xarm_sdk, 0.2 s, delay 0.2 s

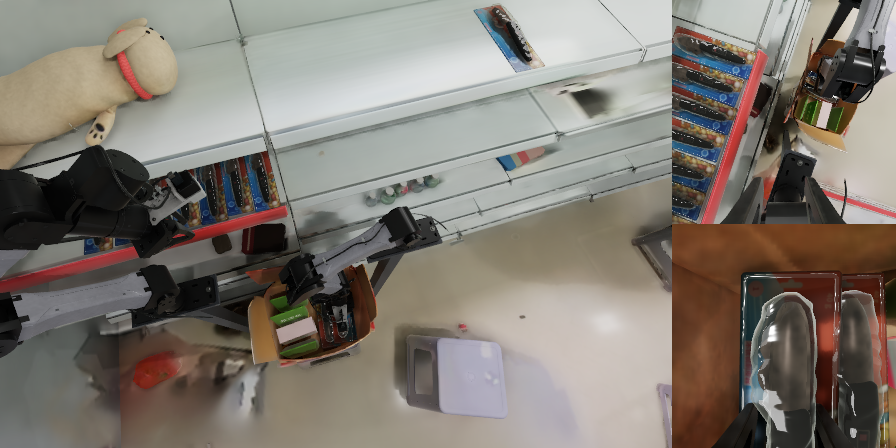R -97 -110 -411, -41 3 -91, 13 99 -3, 40. L 55 162 271, 15 -40 -90, -94 -34 0, 30. Camera -233 -52 816, 37 -10 -92, -27 -96 0
right.set_servo_cartesian([-97.0, -109.6, -410.6, -178.3, -24.1, 172.1])
right.set_gripper_position(366)
left.set_servo_cartesian([55.3, 161.7, 270.8, -180.0, -25.3, -70.0])
left.set_gripper_position(281)

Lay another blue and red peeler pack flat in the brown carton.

right.set_servo_cartesian([-96.0, -119.3, -427.1, -177.7, -24.0, 171.8])
right.set_gripper_position(0)
left.set_servo_cartesian([55.1, 161.9, 270.8, -180.0, -25.3, -70.0])
left.set_gripper_position(277)
